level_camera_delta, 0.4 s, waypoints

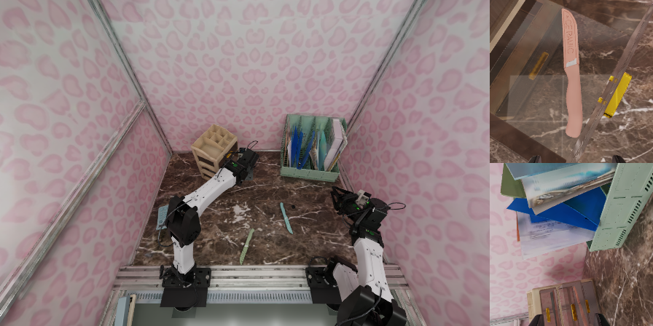R 384 684 391, -26 25 93, 6 97 -25, 33. L -32 703 515, -4 79 61, 100 6 -1, 46. Camera 898, -2 77 63, 100 2 0

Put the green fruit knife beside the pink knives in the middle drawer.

R500500500500500500501 L510530334492523495501
